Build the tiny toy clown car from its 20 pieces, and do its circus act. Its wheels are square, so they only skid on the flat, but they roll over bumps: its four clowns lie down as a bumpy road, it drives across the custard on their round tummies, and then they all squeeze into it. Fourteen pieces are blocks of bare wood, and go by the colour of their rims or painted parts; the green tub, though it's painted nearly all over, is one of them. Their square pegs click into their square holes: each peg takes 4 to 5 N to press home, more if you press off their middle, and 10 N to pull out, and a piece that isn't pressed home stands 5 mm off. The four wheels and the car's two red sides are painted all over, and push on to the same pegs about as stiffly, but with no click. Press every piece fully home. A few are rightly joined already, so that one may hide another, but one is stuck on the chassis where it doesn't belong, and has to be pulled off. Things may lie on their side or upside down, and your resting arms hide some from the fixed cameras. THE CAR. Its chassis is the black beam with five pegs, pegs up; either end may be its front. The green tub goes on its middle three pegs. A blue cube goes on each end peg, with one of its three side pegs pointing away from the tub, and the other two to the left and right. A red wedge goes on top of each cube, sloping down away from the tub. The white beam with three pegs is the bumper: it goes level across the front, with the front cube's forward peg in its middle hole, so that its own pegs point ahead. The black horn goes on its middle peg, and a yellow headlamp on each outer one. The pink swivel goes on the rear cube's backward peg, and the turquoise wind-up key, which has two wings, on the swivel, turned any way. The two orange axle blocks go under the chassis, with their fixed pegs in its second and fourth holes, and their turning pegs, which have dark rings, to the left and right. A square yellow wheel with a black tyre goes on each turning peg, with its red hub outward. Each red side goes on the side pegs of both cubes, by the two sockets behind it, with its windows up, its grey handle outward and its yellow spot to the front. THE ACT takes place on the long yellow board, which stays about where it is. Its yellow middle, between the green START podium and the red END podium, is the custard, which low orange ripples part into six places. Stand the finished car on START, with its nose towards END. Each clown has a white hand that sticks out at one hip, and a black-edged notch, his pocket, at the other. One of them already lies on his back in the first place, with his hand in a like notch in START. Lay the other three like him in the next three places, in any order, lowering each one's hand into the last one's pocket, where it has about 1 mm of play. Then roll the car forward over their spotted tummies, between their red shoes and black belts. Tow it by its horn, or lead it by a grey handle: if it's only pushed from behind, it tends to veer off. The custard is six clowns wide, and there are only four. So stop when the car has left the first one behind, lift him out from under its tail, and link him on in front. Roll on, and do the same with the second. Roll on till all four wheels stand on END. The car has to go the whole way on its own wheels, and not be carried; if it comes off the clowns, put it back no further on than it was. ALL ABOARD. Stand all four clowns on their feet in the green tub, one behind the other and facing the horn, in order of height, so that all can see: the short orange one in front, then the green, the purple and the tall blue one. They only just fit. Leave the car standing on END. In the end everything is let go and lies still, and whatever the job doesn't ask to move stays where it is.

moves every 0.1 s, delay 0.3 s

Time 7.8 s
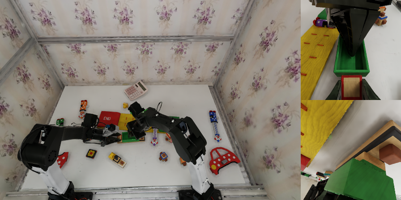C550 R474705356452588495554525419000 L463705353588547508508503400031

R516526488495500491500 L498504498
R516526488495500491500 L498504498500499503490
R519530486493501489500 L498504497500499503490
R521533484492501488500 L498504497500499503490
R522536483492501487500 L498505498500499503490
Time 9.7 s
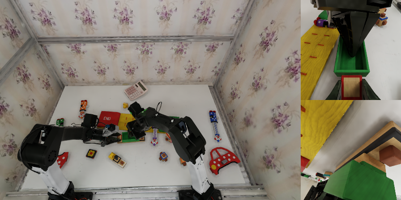C550 R474706356453588495554524419000 L463705353588546509509502400031

R529546477490501483500 L498505497500499503490
R530546477490501483500 L498504498500500503490
R529546477490501483500 L498504498500500503490
R529546477490500483500 L498504498500499503490
R529546477490500483500 L498504497500499503490
R529546477490500483500 L498504497500499503490
R530546477490501483500 L498504498500499503490
R530546477490501483500 L499500498501500502490
R529546477490501483500 L501496499502501500490
R529546477490501483500 L501492501503501499490
R530546477490500483500 L501488502505502497490
R529546477490500483500 L502484503506502496490
R529546477490501483500 L503481504507503494490
R529546477490501483500 L505477504508504493490
R530546477490501483500 L506473504509505492490
R529546477490500483500 L508469505511506490490
R529546477490500483500 L509465506512506489490
R529546477490501483500 L510461507513507487490
R529546477490501483500 L511457508514507486490
R529546477490501483500 L512453509515508485490
R530546477490500483500 L513449509517509483490
R529546477490500483500 L514445510518509482490
R529546477490501483500 L515441511519510480490
R529546477490501483500 L515441511519510480490
R529546477490501483500 L515441511519510480490
R530546477490500483500 L515441511519510481490
R530546477490500483500 L515442510519510481490
R530546477490500483500 L515442511519510481490
R529546477490501483500 L515442511519510481490
R529546477490501483500 L515441511519510480490
R529546477490501483500 L515442511519510481490
R529546477490500483500 L515442510519510481490
R529546477490500483500 L515442510519510481490
R529546477490500483500 L515442511519510481490
R529546477490501483500 L515442511519510481490
R530546477490501483500 L515441511519510481490
R530546477490501483500 L515442511519510481490
R530546477490500483500 L514441511519510481490
R530546477490500483500 L514442511519510481490
R529546477490500483500 L515442511519510481490
R529546477490501483500 L515441510519510481490
R529546477490501483500 L515441510519510481490
R529546477490501483500 L515442511519510481490
R529546477490500483500 L515442511519510481490
R530546477490500483500 L515441511519510481490
R530546477490500483500 L514441511519510480490
R529546477490501483500 L514442511519510481490
R529546477490501483500 L515442510519510481490
R530546477490501483500 L515442510519510481490
R529546477490500483500 L515442510519510481490
R530546477490500483500 L515442511519510481490
R530546477490500483500 L515442511519510481490
R529546477490501483500 L515442510519510481490
R529546477490501483500 L515442510519510481490
R530546477490501483500 L514442510519510481490
R530546477490500483500 L514442511519510481490
R529546477490500483500 L515442510519510481490
R529546477490500483500 L515442510519510481490
R530546477490501483500 L515442510519510481490
R530546477490501483500 L515442510519510481490
R529546477490501483500 L515442510519510481490
R529546477490500483500 L515442510519510481490
R530546477490500483500 L514442510519510481490
R529546477490500483500 L514442510519510481490
R529546477490500483500 L515444510519510481490
R529547476490500483500 L515445510518510481490
R529547476490500483500 L515445509518510481490
R529547476490500483500 L514445510518510481490
R529547476490500483500 L515445510518510481490
R529547476490500483500 L515445509518510481490
R529547477490500483500 L515445509518510481490
R529547477490500483500 L514445510518510481490
R529547476490500483500 L514445510518510481490
R529547476490500483500 L515445509518510481490
R529547476490500483500 L515445509518510481490
R529547476490500483500 L515445509518510481490
R528549481492501482500 L513444508517510480490
R527551485494501482500 L511443506516510480490
R527551484494501482500 L511443506516510480490
R528551484494501482500 L511443506516510480490
R528551483493501482500 L512444505515510480490
R529551482493501482500 L513446505515510481490
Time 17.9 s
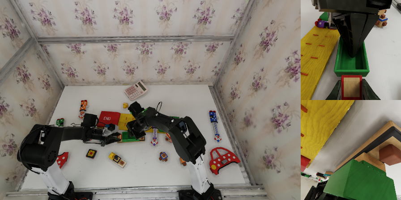C550 R474705357453588495553525419000 L463704354589545509509503400031

R530552482492501481500 L513448506515509482490
R530552482492501481500 L513446505515510481490
R530552481492501481500 L514444504516511480490
R530552481492501481500 L514446502513511480490
R530552481492501481500 L513448500510510480490
R530551481492501481500 L513446502513510480490
R530552481492501481500 L514444504516511480490
R530551481492501481500 L514444504516511480490
R530552481492501481500 L514444504516511480490
R530552482492501481500 L514444504516511480490
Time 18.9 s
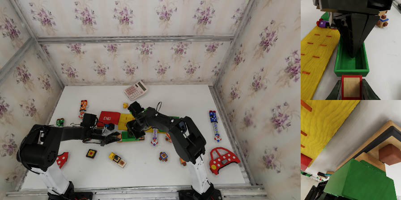C550 R473705357452588496553526419000 L462704354589545510510503401031

R530552481492501481500 L514444504516511480490
R530551481492501481500 L514445504516511480490
R531552481492501481500 L514446503515511481490
R532553480491501481500 L515448502514511481490
R533555478490501480500 L515451502513512481490
R534556477490501480500 L515452501513512481490
R534556476490501480500 L515453500513512481490
R534556476490501479500 L515454499513512481490
R534557475489501479500 L515454499513512481490
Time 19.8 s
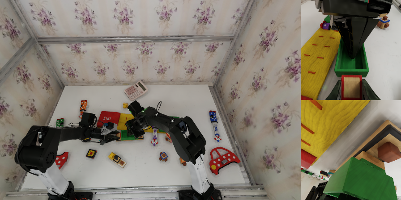C550 R472704359451587498553528420000 L461702355589544512511505401031

R534557475489501479500 L516456498512512483490
R534557475490501479500 L517458498511512484490
R534556475489501479500 L517461498510511486490
R534557475489501479500 L517463498509510487490
R534557475489501479500 L517465498508510489490
R534557475489501479500 L517468498508509490490
R534557475489501479500 L517470497507509491490
